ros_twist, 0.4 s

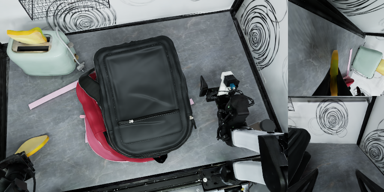R 365 -325 126, 98 -1 -20, -1 -100 1, 95. L 207 438 74, 64 20 -74, 71 22 67, 7. Camera 76 8 894, 32 -6 -95, -18 -98 0

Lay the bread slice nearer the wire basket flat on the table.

right_twist: {linear: {x: 0.000, y: 0.000, z: 0.000}, angular: {x: 0.00, y: 0.00, z: 0.00}}
right_gripper: {position: 0.095}
left_twist: {linear: {x: -0.003, y: -0.002, z: -0.018}, angular: {x: 0.02, y: -0.02, z: 0.00}}
left_gripper: {position: 0.030}
